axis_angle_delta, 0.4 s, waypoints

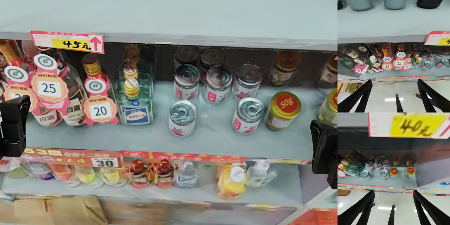R 190 -228 273, 82 6 -56, 6 -100 -2, 78. L 189 247 306, 84 -2 -54, -3 -100 -1, 93. Camera -34 0 718, 47 2 -88, 5 -100 0

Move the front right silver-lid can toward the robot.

right position: 5.8 6.2 -12.6; rotation: -0.11 -0.71 -0.70 9.9; gripper: 6.0
